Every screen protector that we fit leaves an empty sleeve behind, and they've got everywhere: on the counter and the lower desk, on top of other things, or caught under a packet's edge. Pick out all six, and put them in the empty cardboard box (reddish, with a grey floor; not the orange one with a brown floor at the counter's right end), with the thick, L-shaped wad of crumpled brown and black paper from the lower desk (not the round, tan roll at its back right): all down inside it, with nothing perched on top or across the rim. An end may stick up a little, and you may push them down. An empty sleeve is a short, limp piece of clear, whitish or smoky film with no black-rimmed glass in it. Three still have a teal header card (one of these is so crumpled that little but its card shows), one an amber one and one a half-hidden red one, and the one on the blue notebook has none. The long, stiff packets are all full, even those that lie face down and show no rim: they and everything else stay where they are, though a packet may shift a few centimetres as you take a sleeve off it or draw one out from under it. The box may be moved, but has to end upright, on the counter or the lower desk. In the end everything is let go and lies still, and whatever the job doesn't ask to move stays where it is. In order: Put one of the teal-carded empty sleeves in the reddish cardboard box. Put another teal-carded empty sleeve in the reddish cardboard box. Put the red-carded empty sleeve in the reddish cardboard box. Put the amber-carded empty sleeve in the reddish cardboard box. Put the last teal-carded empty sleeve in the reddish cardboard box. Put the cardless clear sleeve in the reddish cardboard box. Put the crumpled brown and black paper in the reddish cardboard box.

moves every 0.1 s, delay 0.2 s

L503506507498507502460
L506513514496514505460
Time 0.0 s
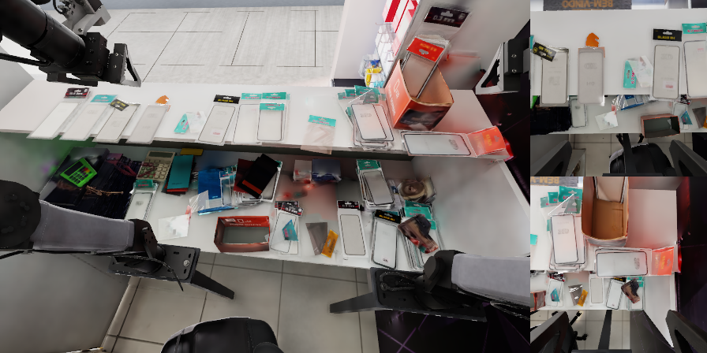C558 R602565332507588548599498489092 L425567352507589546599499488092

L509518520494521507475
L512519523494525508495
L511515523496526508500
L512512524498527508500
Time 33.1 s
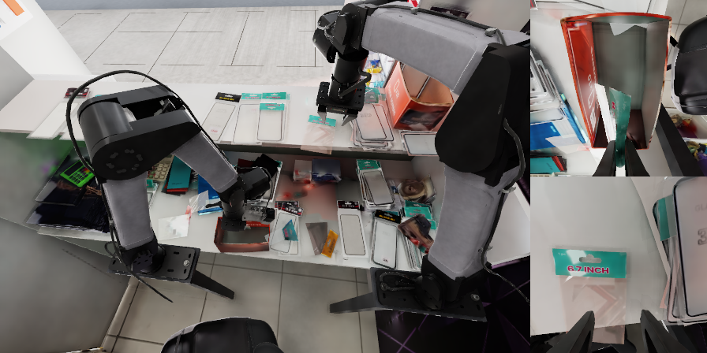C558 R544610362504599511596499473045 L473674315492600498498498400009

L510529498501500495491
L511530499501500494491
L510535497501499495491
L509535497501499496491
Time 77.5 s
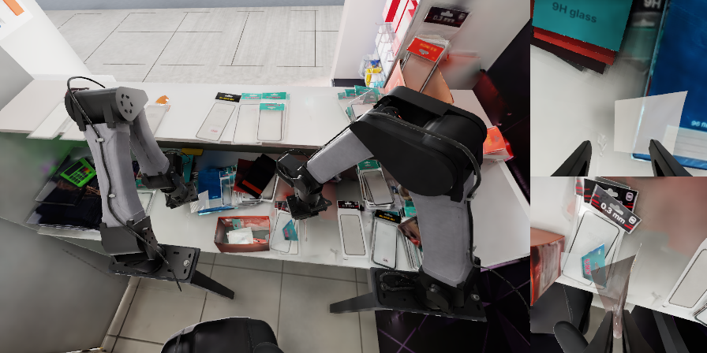C558 R525669321500600498597501523009 L418694349493598521594500534055

R507493491497498497492
R505493493498498498492
R503493494
R501494496
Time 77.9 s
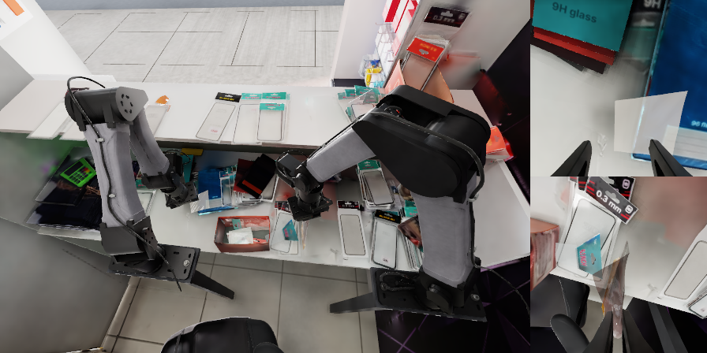C558 R527669318503600495597498524009 L418694349493598521594500534055

R500496497
R501499498
R501500498
hold
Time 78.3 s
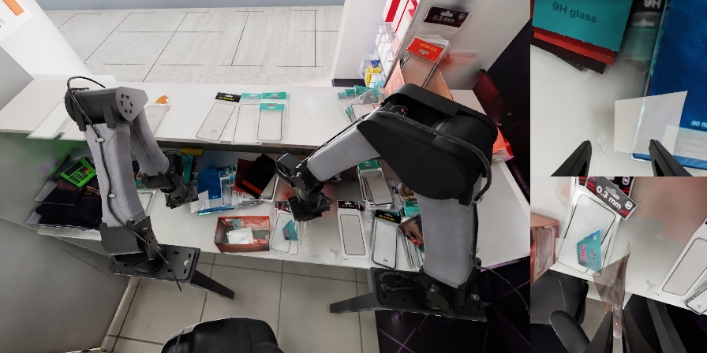C558 R527667318504600494597498525009 L418694349493598521594500534055

hold
hold
hold
hold
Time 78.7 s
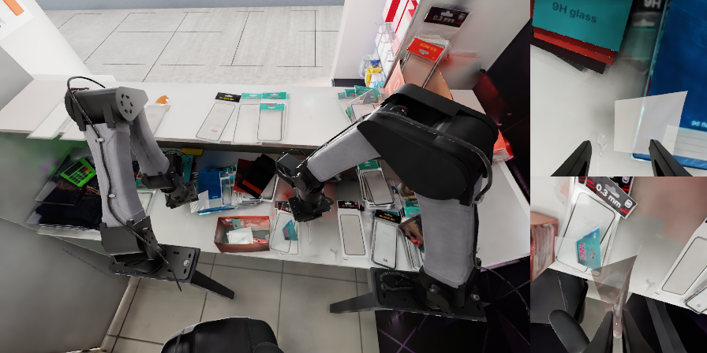C558 R528667317504600494597498525009 L418694349493598521594500534055

hold
hold
hold
hold
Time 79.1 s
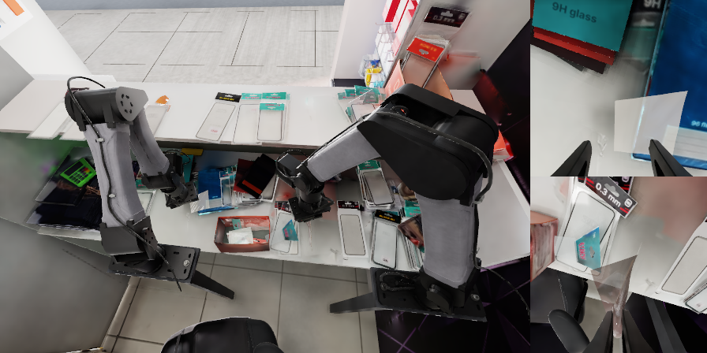C558 R528667317504600494597498526009 L418694349493598521594500534055

hold
hold
hold
hold
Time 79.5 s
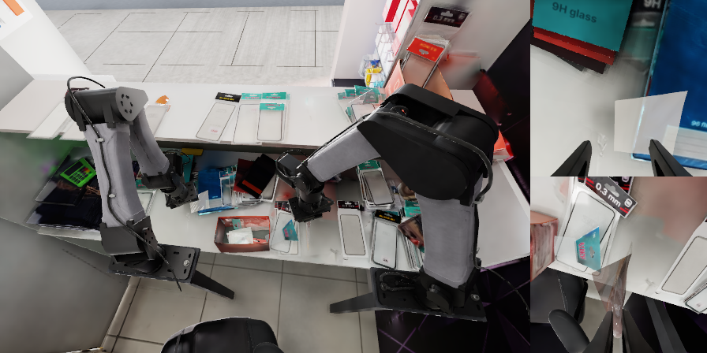C558 R528667317504600494597498526009 L418694349493598521594500534055

hold
hold
hold
hold
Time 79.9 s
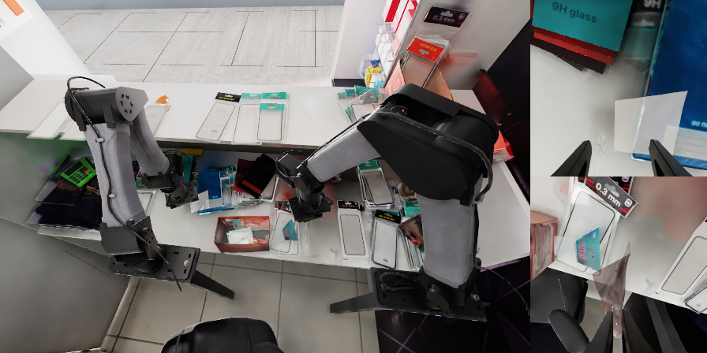C558 R528667317504600494597498526009 L418694349493598521594500534055

hold
hold
hold
hold
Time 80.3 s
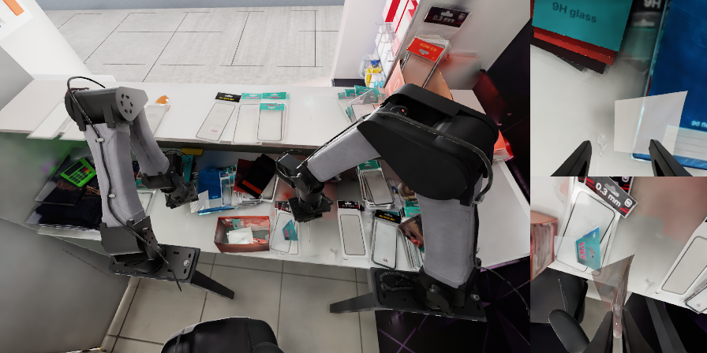C558 R528667317504600494597498526009 L418694349493598521594500534055

hold
hold
hold
hold
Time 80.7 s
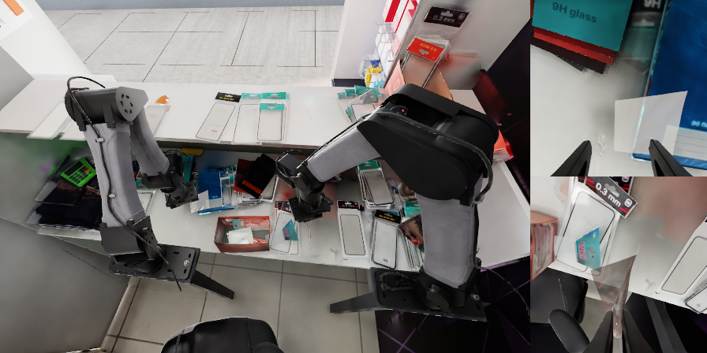C558 R528667317504600494597498526009 L418694349493598521594500534055

hold
hold
hold
hold
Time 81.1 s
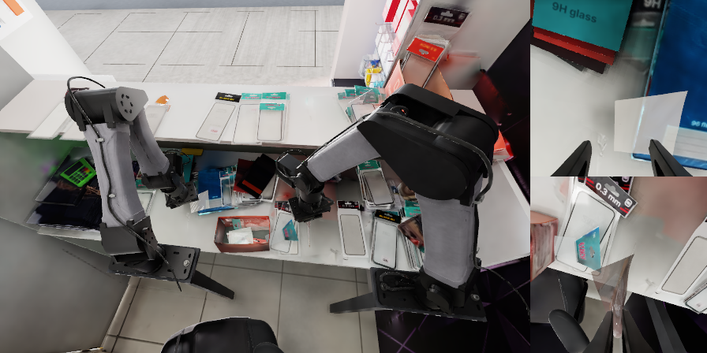C558 R528667317504600494597498526009 L418694349493598521594500534055

hold
hold
hold
hold
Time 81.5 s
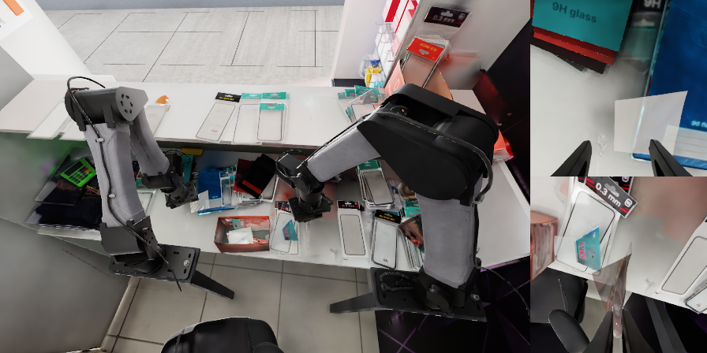C558 R528667317504600494597498526009 L418694349493598521594500534055

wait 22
R490497496499492499492
R479493491499484498492
R470485490499478498492
R468479491498475497492
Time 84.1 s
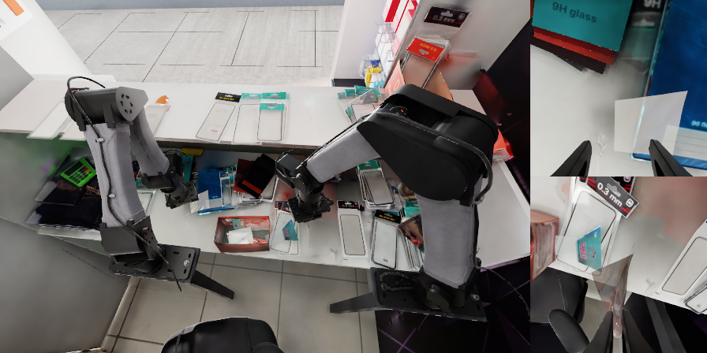C558 R525666316503600495595498531009 L418694349493598521594500534055

R474475493497474495492
R479473494496474493492
R481474495496473493492
R482476495496472492492
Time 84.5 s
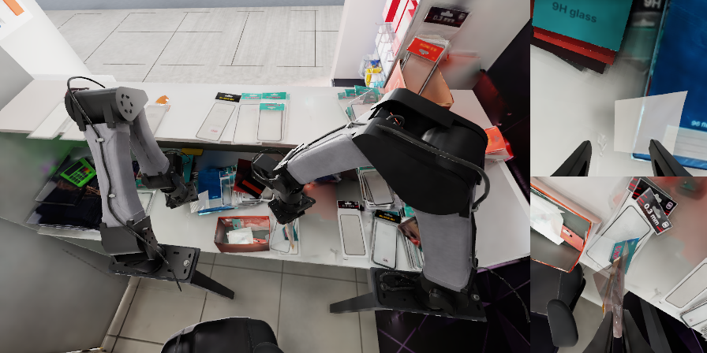C558 R510658316501600498584501554009 L418694349493598521594500534055

R482482495496472491492
R481489496496472491492
R480498496496472490492
R479504497496472490492
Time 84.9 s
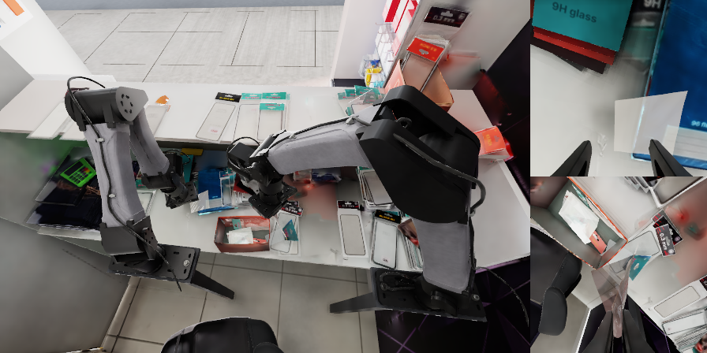C558 R497647317498600500567501574009 L418694349493598521594500534055

R477506499497471491492
R475506500498471492492
R476508500498471492492
R476509499498471493492
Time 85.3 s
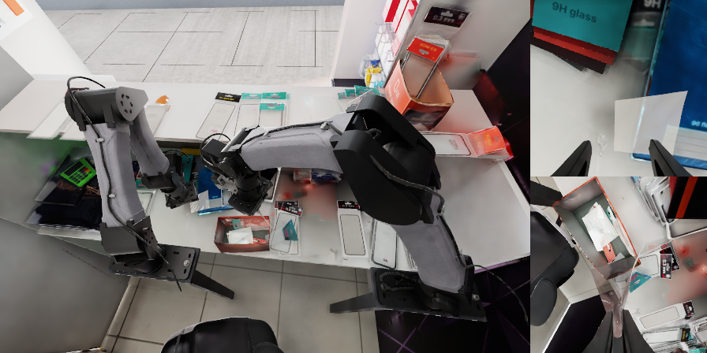C558 R484645318498600500544501590009 L418694349493598521594500534055

R478520498498471493492
R479529497498472492492
R490544496498478492492
R500555495497484492492
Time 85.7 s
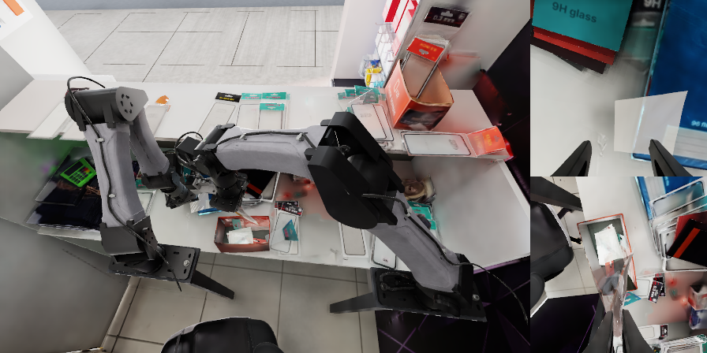C558 R471645319496600502518499598009 L418694349493598521594500534055

R508556495497490492492
R506560498498494495492
R505564500499496496492
R504558500500498496492
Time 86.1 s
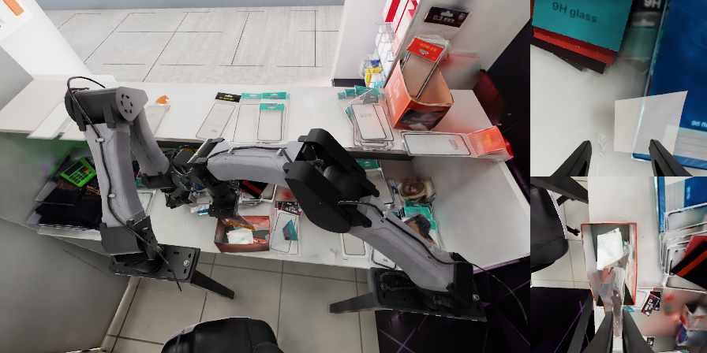C558 R470655318500600500506500600009 L418694349493598521594500534055

R503558497500498497492
R504559494
R505549493
R506551492
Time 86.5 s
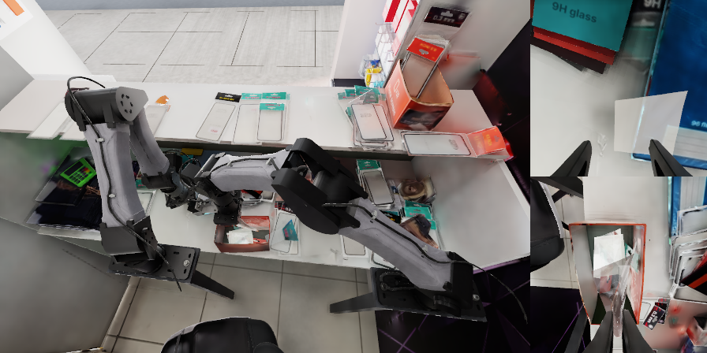C558 R470668317500600500504500600009 L418694349493598521594500534055

R506552491
R506555490
R508559488499500497492
R509547491499501497492
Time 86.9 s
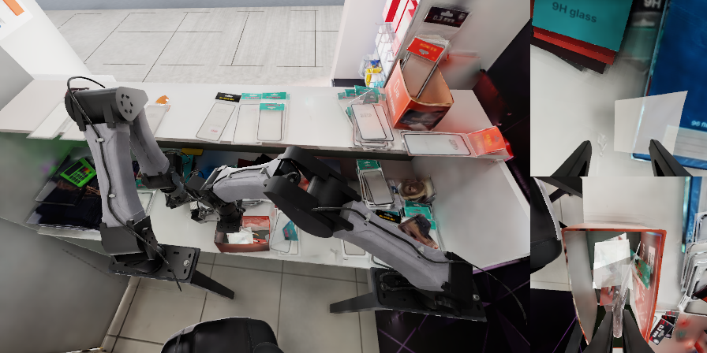C558 R469678315500600500503500600009 L418694349493598521594500534055

R509534495500502497492
R507523498500502497516
R507520499500502497516
R508520499499502497513
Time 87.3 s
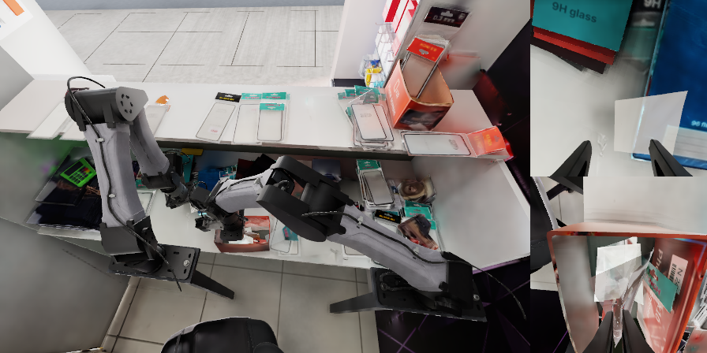C558 R470684313500600500502500600011 L418694349493598521594500534055

R508520498499502497500
R508518498499501497500
R505511499
R501487501
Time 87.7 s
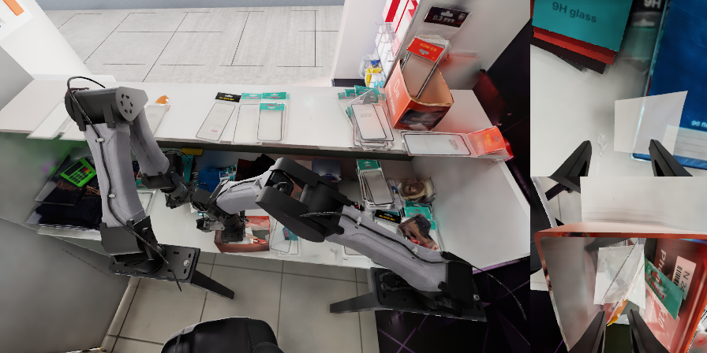C558 R472688312502600499503501600024 L418694349493598521594500534055

R498465502
R498446503
R499429503501501501500
R508429506500509501500
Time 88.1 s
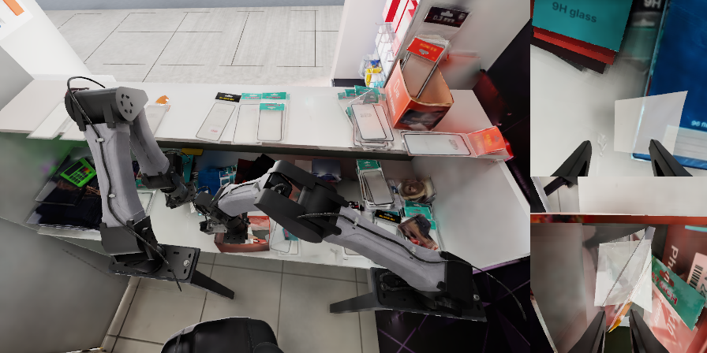C558 R473689312504600498503501600024 L418694349493598521594500534055

R519440509499516501500
R532464509497522500532
R538483510496526499532
R535491513496528501517
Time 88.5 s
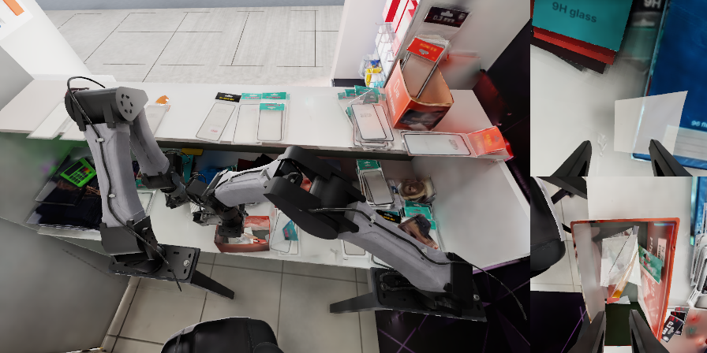C558 R475673313502600499513501599039 L418694349493598521594500534055

R524490515498528505500
R516485515499527507500
R512481516500527509500
R514481516500527509500
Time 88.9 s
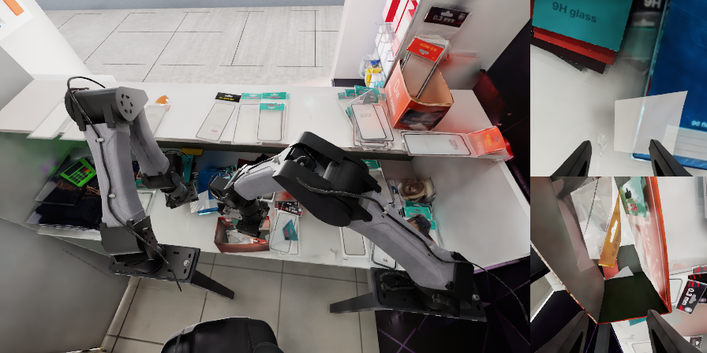C558 R490678315508600494539503592056 L418694349493598521594500534055

R519482516500528508500
R523484514500528508500
R525485513501528508500
R524487510502527509500
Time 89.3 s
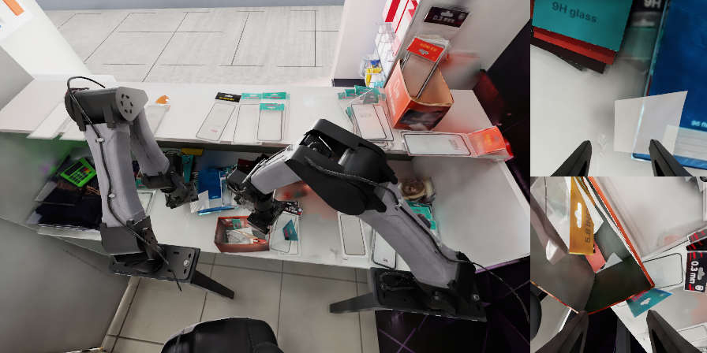C558 R500679317505600492562504578056 L418694349493598521594500534055

R521489510502527510500
R515493509503527511500
R511497509504527511500
R505502508505527512500
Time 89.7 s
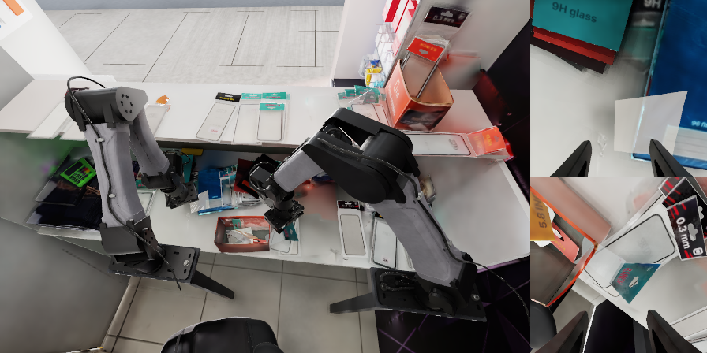C558 R512680317501600491581505559056 L418694349493598521594500534055

R500504508506526512500
R493498511506520512500
R489498513506516511500
R489500512505512510500
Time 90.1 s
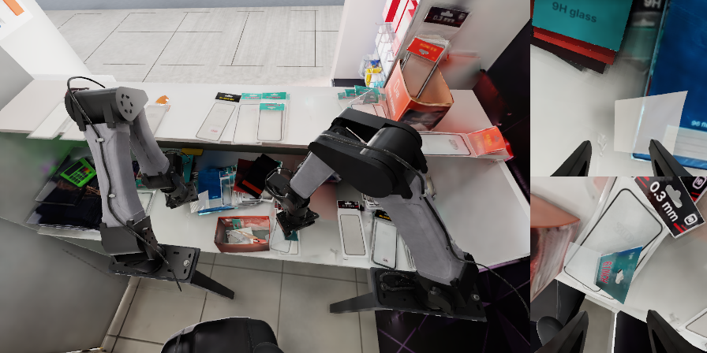C558 R518686315495600494592506538056 L418694349493598521594500534055

R493503509503510508500
R497505505501508506500
R500507502500507504500
R503509500499506503500
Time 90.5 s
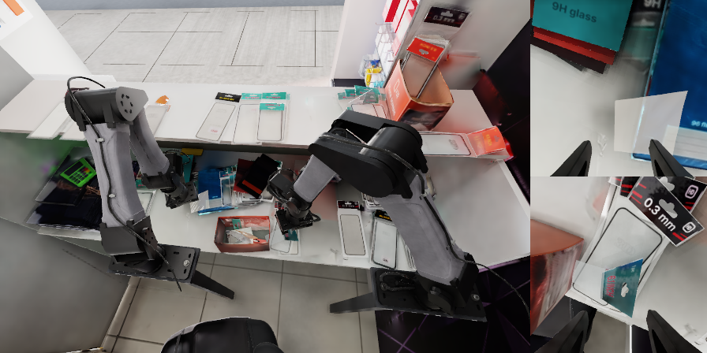C558 R515686318488599500595511529056 L418694349493598521594500534055

R504509499499506503500
R504509499499506503500
R504506499499505503500
R503503500499504502500
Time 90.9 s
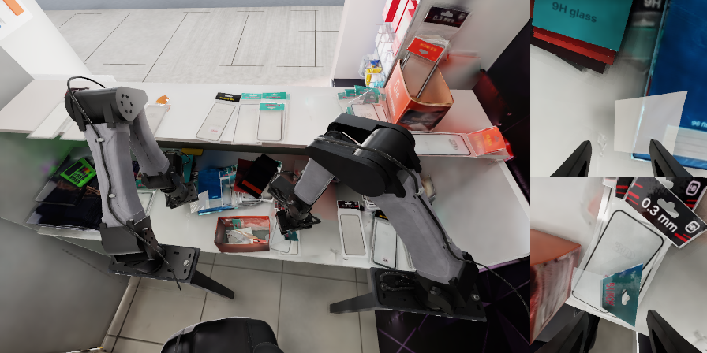C558 R515690318487599501596512525056 L418694349493598521594500534055

R502500500499502502500
R502499500
R502499500
R503499500
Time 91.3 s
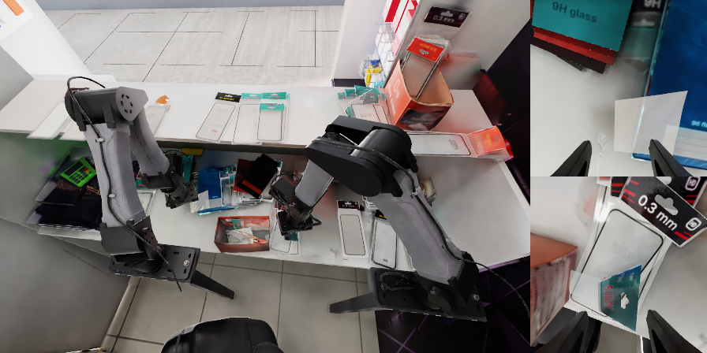C558 R515690318486599502597513523056 L418694349493598521594500534055

R503499499
R502499499
hold
R498498501
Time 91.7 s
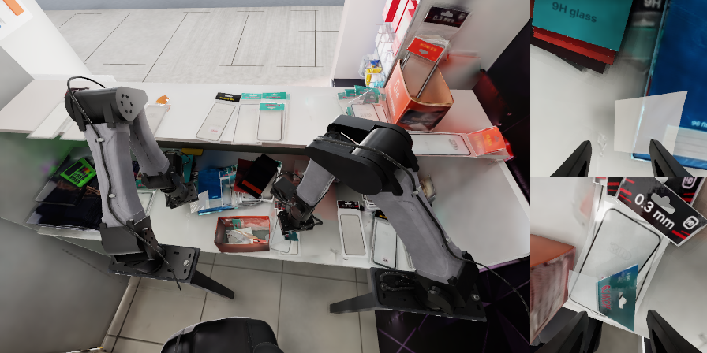C558 R516691317486599500597514521056 L418694349493598521594500534055

R498498501
R499498501
R499498501
R499498501
R499499501
R499499501
R499499501
R499499501
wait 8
R498508501501500500506
R497517500501500500506
R497524500
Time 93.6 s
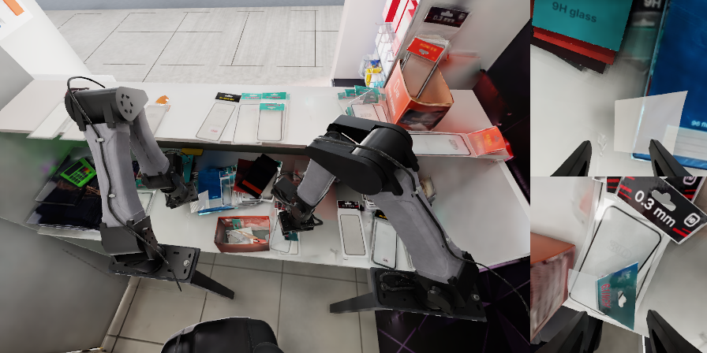C558 R516691317485599500597514521059 L418694349493598521594500534055

R500530499
R501529499
R499526500
R498518501
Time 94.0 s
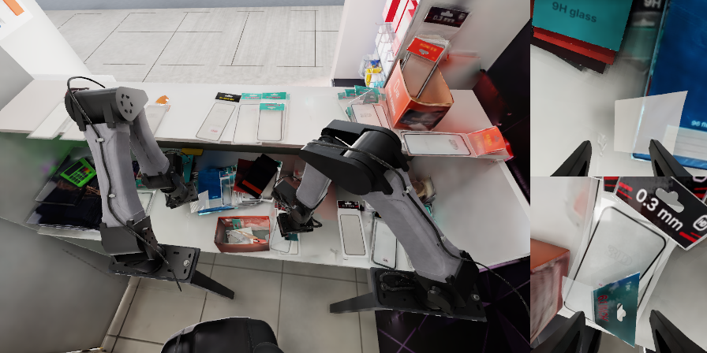C558 R516697317485599500597514521062 L418694349493598521594500534055

R498513501
R499509500500501500460
R500509500500500499460
R501509499499500499460
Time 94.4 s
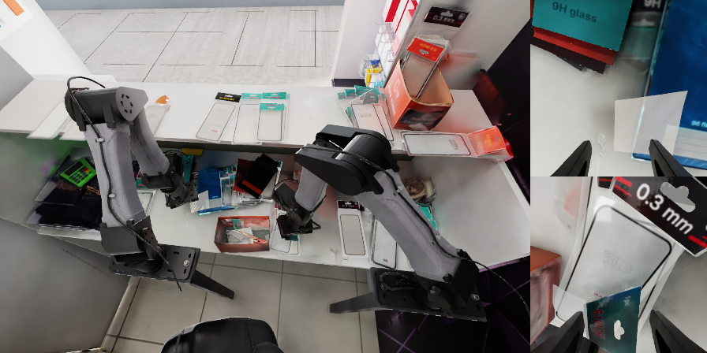C558 R515699318484599501597515521043 L418694349493598521594500534055

R501509498499500499470
R502508497499500499470
R502506497499500499470
R517502500
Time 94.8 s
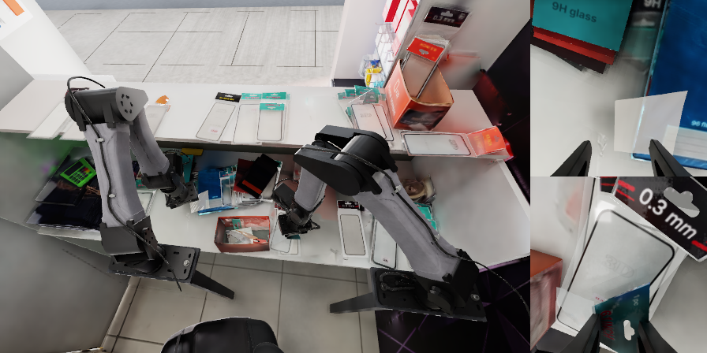C558 R515700319484599502596515521031 L418694349493598521594500534055

R531497503
R532481503
R529465504499500497490
R526449502500499496490
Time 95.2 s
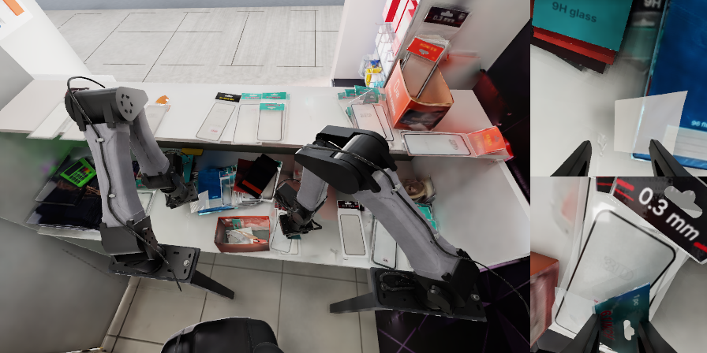C558 R519701319482598501596517520031 L418694349493598521594500534055

R522438504501498497490
R518452503501498497490
R517473499499499495490
R515490493498498494490
